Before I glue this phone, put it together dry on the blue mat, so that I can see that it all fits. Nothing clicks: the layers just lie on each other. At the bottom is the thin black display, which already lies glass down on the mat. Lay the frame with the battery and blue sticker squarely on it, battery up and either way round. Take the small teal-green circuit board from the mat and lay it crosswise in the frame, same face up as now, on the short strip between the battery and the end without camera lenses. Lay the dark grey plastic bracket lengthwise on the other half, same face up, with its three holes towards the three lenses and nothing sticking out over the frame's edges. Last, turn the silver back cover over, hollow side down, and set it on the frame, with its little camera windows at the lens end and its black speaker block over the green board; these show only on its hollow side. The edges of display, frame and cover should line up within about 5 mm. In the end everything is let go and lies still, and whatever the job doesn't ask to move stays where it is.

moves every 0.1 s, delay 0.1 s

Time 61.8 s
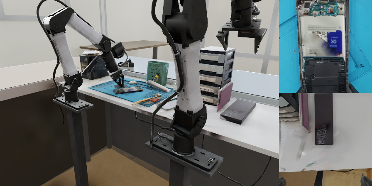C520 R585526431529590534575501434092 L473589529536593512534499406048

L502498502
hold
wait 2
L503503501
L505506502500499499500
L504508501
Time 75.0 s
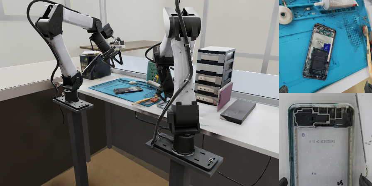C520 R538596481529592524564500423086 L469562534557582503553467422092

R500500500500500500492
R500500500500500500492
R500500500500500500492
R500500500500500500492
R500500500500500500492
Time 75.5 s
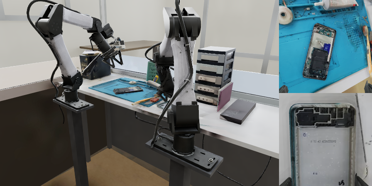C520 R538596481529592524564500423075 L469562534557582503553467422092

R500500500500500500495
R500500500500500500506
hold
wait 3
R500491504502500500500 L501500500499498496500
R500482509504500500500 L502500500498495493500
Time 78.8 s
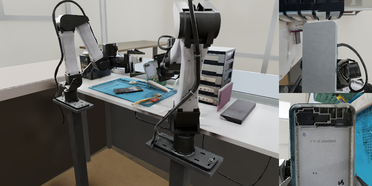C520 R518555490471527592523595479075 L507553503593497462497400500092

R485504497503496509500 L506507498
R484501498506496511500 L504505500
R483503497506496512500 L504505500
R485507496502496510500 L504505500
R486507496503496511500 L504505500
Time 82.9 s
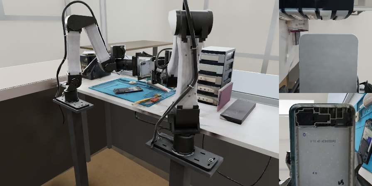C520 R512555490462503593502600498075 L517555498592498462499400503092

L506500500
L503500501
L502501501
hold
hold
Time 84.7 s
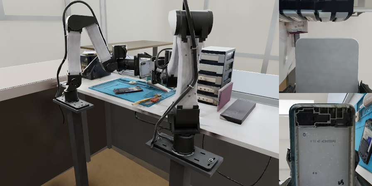C520 R512555490462503593502600498075 L518555498593499463500400503077

L500500500500500500492
L500500500500500500495
L500500500500500500495
L500500500500500500506
hold
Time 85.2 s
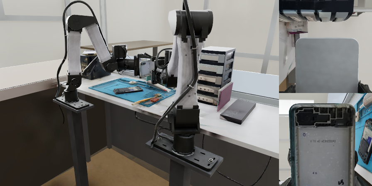C520 R512555490462503593502600498075 L518555498593499463500400503075

hold
hold
R500500500500500500518
R500500500500500500518
R500500500500500500510
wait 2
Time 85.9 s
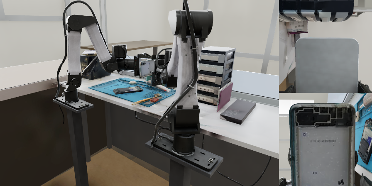C520 R512555490462503593502600498091 L518555498593499463500400503075

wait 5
R507497488501501500500 L491503505
R515495476 L483507511499500502500
R518492474497504494500 L481508512505496504500
R519491480493507488500 L481508509512492506500
R521486482493507482500 L480501507520491505500
R527481484495508478500 L481499512525489503500
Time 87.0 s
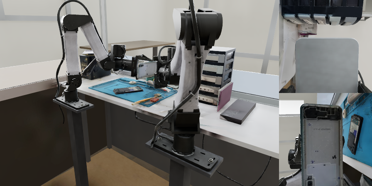C520 R515557480463518591507598484091 L514559501594509467509400500075

R533471488497507476500 L479503517526489504500
R535464490498506475500 L478508521527490506500
R536463490497504475500 L475511524527491508500
R537465490495502475500 L475510525528493509500
R536467491494500476500 L476508526528495509500
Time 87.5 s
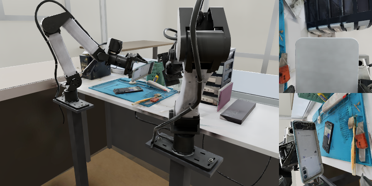C520 R524555470474546585529588462091 L506562506594529482524406474075

R534468492494498476500 L478505527528497509500
R529471494493496476500 L479501528529499509500
R527475497491495477500 L479501528528501509500
R523482501490495479500 L480502528528503510500
R520486504491495481500 L480504527527504512500
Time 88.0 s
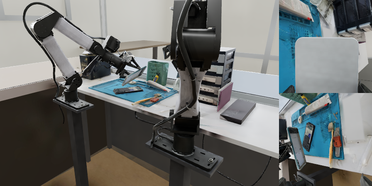C520 R533548463483567572550569448091 L495569515586551496543424451075

R516489506496497486500 L481505526526506513500
R513490507500499490500 L482505526525507513500
R510491505502500493500 L483506526523508514500
R509491505502501495500 L484510525522509516500
R508492505502501496500 L486513523520510518500
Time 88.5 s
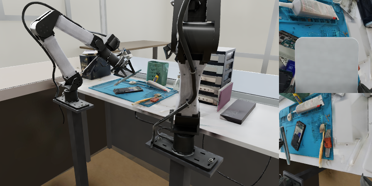C520 R535547463487573567560559446091 L486573523573568506552450431075

R508492505502501497500 L487514522519511518500
R508492505502502497500 L489513521518512518500
R507491505502501497500 L490514520516513519500
R507492505501501497500 L493514518515513519500
R507491505502502497500 L495513515514514519500
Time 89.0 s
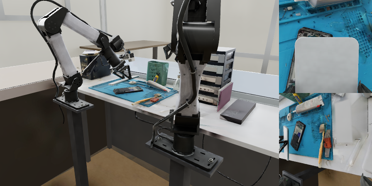C520 R536547463487573567561559447091 L482580529554584510549479416075

R507491505502502497500 L498512512512514517500
R508491505502502497500 L500510509510513515500
R508491505502502497500 L502510507507509510500
R508491505502502497500 L503509506504505505500
R508491505502502497500 L503509505502502502500
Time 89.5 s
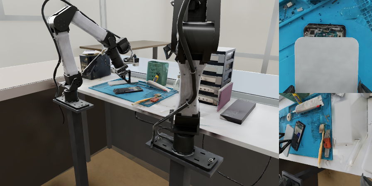C520 R536547463488573567561559447091 L481585533537592513537498407075

R508491505502502497500 L505508504
R508491505502502497500 L506508503
R506493504 L505510502
R504497503 L503509501
R503499501 L501507500
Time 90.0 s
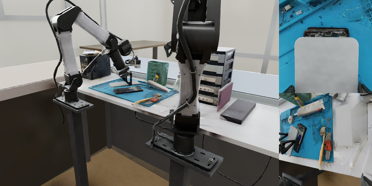C520 R537545464490572568561559447091 L483587534538592514536499407075

R502499501 L500505499
R502499501 L500505499
R502499501 L500505499
R502499501 L498505499
R502499501 L498505498
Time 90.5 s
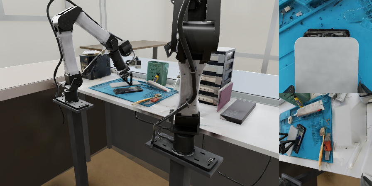C520 R537545464490573568561558447091 L484587534538591514536500407075

R502499501 L498504498
R502499501 L498504498
L498504499
L498504498
L498504498
L498504499
L498504499
L498504498
L498504498
L498504499
L498504499
L498504498
L498504498
L498504499
L498504498
L498504498
L498504499
L498504498
L498504498
L507507502499499500500
L515509506499498500500
L514508505
L508508503
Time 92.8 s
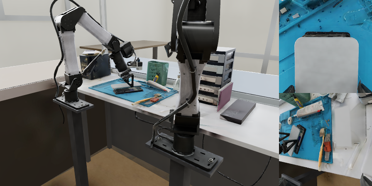C520 R537545464491573568561558447091 L486590535537592513535499406075

L502510500499498500500
L498514498498498502500
L495517495497498503500
L495515496497498502500
L494515495497498502500
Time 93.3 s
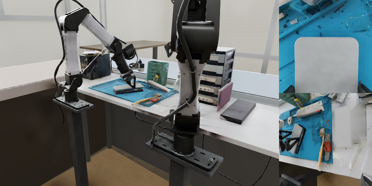C520 R537545464491573568561558447091 L488592536537592514536500407075

L496510497498499501500
L499504499500500500500
L499503499
L498503499
L498503498
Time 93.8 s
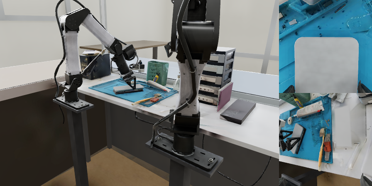C520 R537545464491573568561558447091 L488593536538592514536500407075

L498503498
L498503498
L498503498
L498503498
L497503498
L497503498
L497503499
L498502499
L498502499
L498502499
L498502499
L498502499
L498502499
L498502499
hold
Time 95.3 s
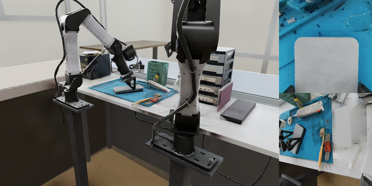C520 R537545464491573568561558447091 L488594536537592514536500407075

hold
hold
hold
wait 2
L500500500500500500518
L500500500500500500518
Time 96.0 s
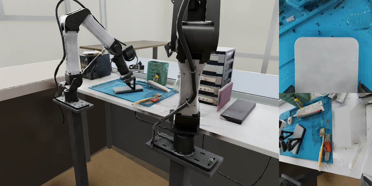C520 R537545464491573568561558447091 L488594535537592514536500407078

L500500500500500500510
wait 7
L502493501501500499500
L503486502
L503478502
L505469503502500497500
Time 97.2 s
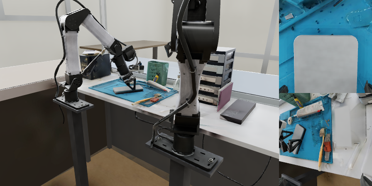C520 R537545464491573568561558447091 L487594535535593513536499407091

L510459506504500495500
L509456506503500495500
L497447501503500496500
L485438497502500497500
L479438495503500496500
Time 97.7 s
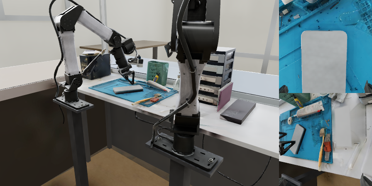C520 R537545464491573568561558447091 L484583533533594511536498407091

L478445497504500495500
L486465499503501496500
L496479502502501496500
L502487504502502497500
L502489502501501497500
